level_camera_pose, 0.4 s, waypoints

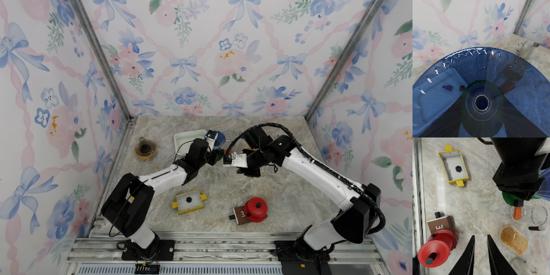R 142 681 382, -38 91 18, 1 -18 98, 21. L 39 715 515, 46 45 77, 86 0 -51, 58. Camera 879, 1 78 63, 100 -1 0
R535670345462591518501482598021 L510679379546545577586500449058

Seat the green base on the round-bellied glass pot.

R536672349442581507525509596026 L510675379546541579586500449018
